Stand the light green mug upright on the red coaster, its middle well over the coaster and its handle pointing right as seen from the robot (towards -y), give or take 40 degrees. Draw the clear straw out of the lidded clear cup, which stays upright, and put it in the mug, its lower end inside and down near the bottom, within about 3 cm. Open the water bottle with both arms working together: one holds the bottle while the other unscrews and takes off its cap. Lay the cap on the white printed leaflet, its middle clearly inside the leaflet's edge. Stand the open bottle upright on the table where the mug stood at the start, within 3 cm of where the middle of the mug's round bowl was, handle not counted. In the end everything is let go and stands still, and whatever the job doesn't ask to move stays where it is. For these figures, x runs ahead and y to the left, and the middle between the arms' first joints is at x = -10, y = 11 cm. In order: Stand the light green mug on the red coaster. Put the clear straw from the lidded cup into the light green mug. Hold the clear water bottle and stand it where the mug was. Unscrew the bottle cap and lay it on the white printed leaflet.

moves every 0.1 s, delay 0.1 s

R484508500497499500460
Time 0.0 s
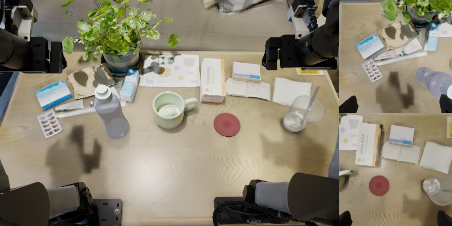C560 R568608344499589545600501501093 L430606342498587549600502501093

R468516501495498500460
R447528501491497500470
R440534501490499499490
R438535504490502498495
R439536506490504498500
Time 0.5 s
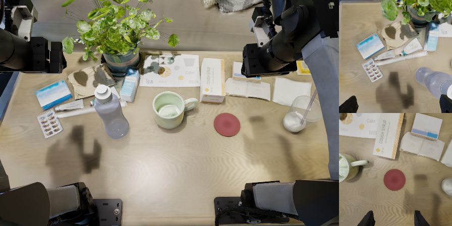C560 R548616343494593535599502512045 L430606342498587549600502501093

R440536508490505498500
R439536507491505498500
R437536506491504498500
R435534507492503498500
R434531508492503499500
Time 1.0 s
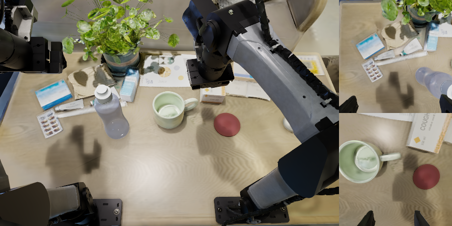C560 R521632343497598517599501516045 L430606342498587549600502501093

R433530508493502499500
R435532506492501499500
R435535503490500500500
R454535501491501500500
R474535498491501500500
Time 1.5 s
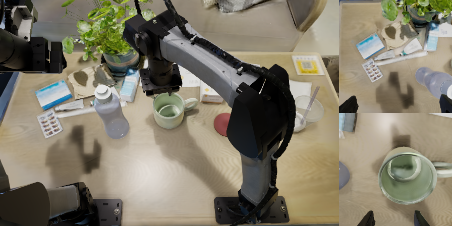C560 R493647347499600506598500519045 L430606342498587549600502501093

R492521497494501499500
R498510499497501500500
R500506499
R501505499
R501505498
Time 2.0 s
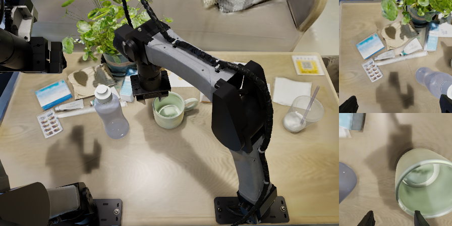C560 R489653346498600501598501519045 L430606342498587549600502501093

R502505498
R502505498
R502505498
R502504499
R502503499
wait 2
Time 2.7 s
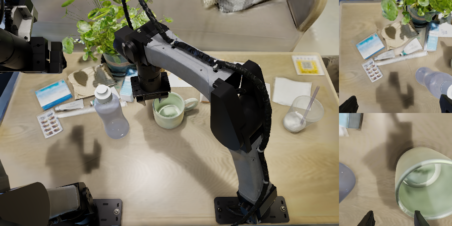C560 R489654346499600500598501519045 L430606342498587549600502501093

hold
hold
R501508502
R502518503
R501526504
R499528505
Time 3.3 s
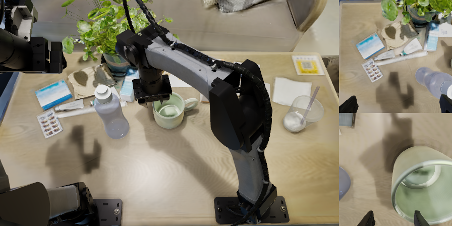C560 R490658345501600498598500518045 L430606342498587549600502501093

R495525506502500502500
R494524506503499502500
R493515506503499502500
R494508506502499502500
R494501506502499502500
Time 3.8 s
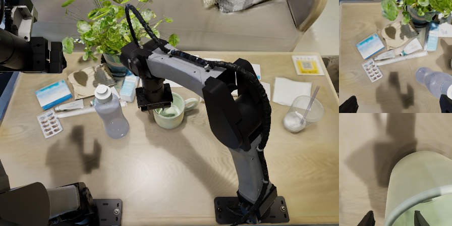C560 R491667345501600498598499517045 L430606342498587549600502501093

R496500504
R497499503
R497499503
R497500502501499501460
R498500502501499501460
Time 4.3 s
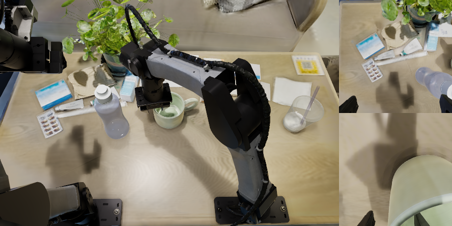C560 R490667346500600499598500517034 L430606342498587549600502501093

R498499501501499501477
R500499501501500500492
R500499501501500500492
R500499501501500500492
R501481500501502500493
R503462500501505500492
R525458498501509500492
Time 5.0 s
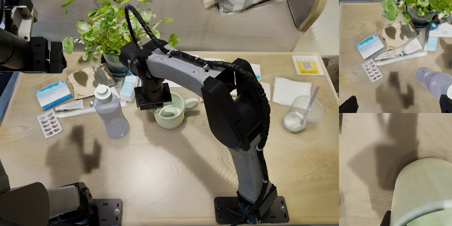C560 R489667346499600499598501518008 L430606342498587549600502501093

R548461495501512500493
R572473488499514499493
R582478486500514498493
R578482487501512499492
R574486488503509500493
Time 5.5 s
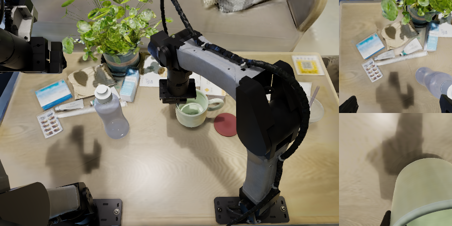C560 R510659345500600498600500501008 L430606342498587549600502501093

R568494491504508500493
R564501493504508500493
R545508496504505500493
R529512498504503500493
R513506501504500500493
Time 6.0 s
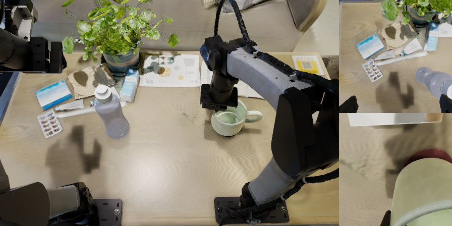C560 R537663340500600496599500485008 L430606342498587549600502501093

R504498504505498501493
R501491505506499501493
R501491503504499500493
R502491500503500500493
R502491498
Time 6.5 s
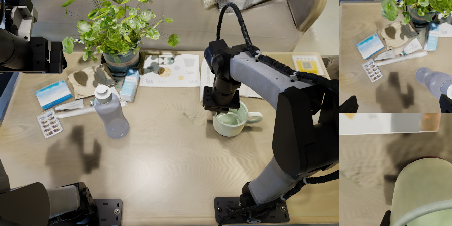C560 R538665341499600499599501487008 L430606342498587549600502501093

R502491498
R502494498
R502497498
R502500498
hold
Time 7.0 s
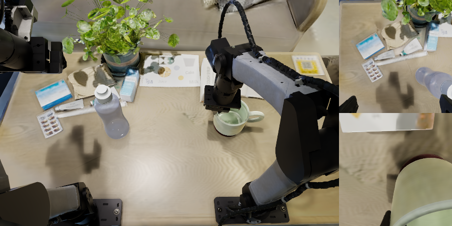C560 R538663341498600500599502487008 L430606342498587549600502501093

hold
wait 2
R501505501
R500509501
R500512501
R500513502
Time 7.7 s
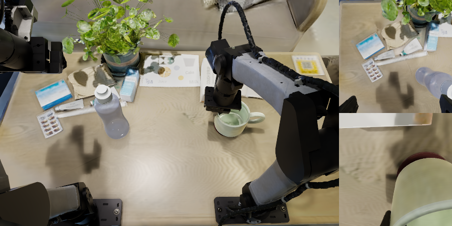C560 R538664340499600499599501487008 L430606342498587549600502501093

R499510503
R499508503
R499506503
R499506502
R500506502500500500530
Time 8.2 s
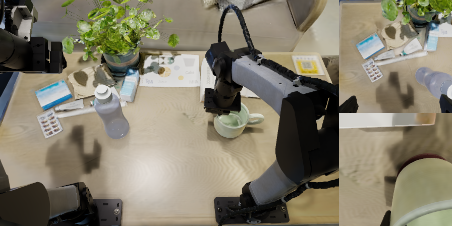C560 R538665340499600500599501487008 L430606342498587549600502501093

R500506501500500500530
R499506501499500500522
R498505500
R498505499
R498504499
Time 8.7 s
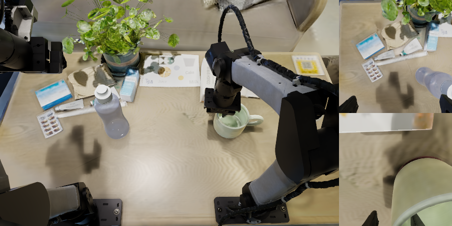C560 R539666341500600501599500487037 L430606342498587549600502501093

R498503499
R498502499
R498501498
R498500498
hold
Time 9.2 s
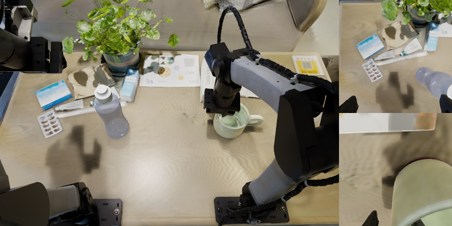C560 R539667341500600500599500487037 L430606342498587549600502501093

hold
R500483499505501498500
R500466499510501496500
R520454499517503493507
R540447499523504490507
R561452499526505487500
R574462496524505484500
R577468497523503483500
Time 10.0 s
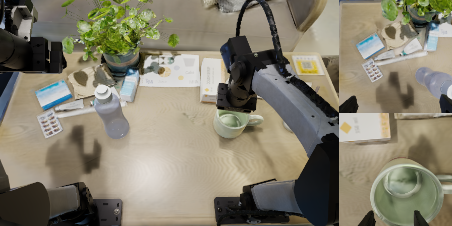C560 R549652339507597522598498481044 L430606342498587549600502501093

R575468500524501483500
R574466503525499483500
R572463504526498482500
R570462507526497482500
R566461508526495483500
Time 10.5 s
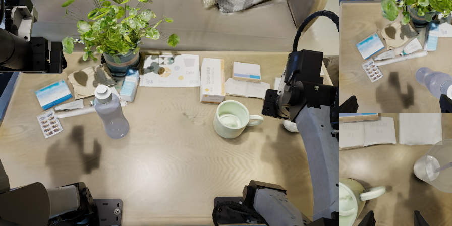C560 R580643334526586544594487469044 L430606342498587549600502501093

R555463511524493484500
R545464513522492485500
R524470516517490488500
R510475516513491491500
R502480514509493493500
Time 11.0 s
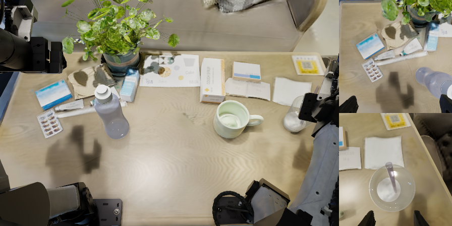C560 R600636333537572559592483464044 L430606342498587549600502501093

R501484510507495494500
R501486508506497495500
R501486507506498496500
R501488505505499496500
R501491503504499497500
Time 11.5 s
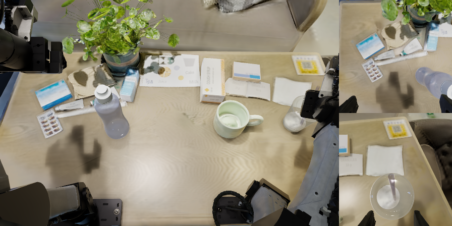C560 R600633335537567564593481467044 L430606342498587549600502501093

R500495502
hold
hold
hold
hold
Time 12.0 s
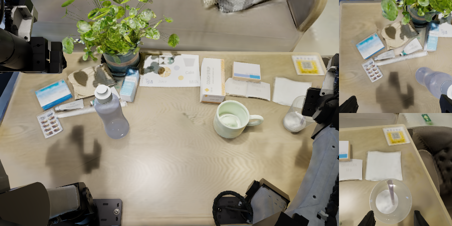C560 R601631336538564567592480468044 L430606342498587549600502501093

R503508507
R505514514
R509520520
R512521522
R514515520501503499500
R515510519502503499500
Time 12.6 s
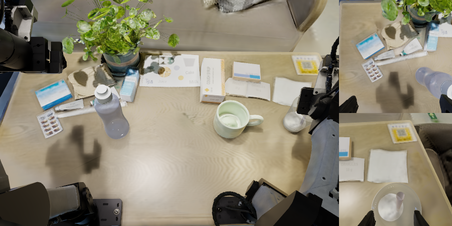C560 R601639341534567566594481471044 L430606342498587549600502501093

R513503512503503499500
R510500506502503499500
R507498502502503499500
R505499500501503499500
R505500499500504500500
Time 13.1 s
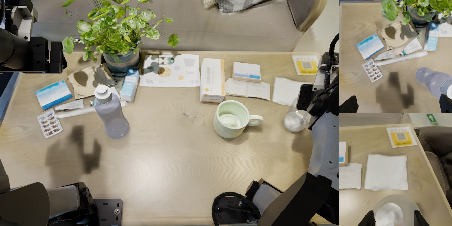C560 R603640345535565568594480471044 L430606342498587549600502501093

R505501498500504500500
R504500499500503500460
R503500499500502500460
R502501499499501500478
R501501499499501500494
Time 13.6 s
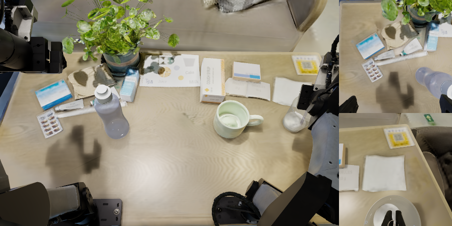C560 R604640345537564567593480469006 L430606342498587549600502501093

R500501500499500500494
R500501500499500500494
hold
hold
R497486502
R495472505
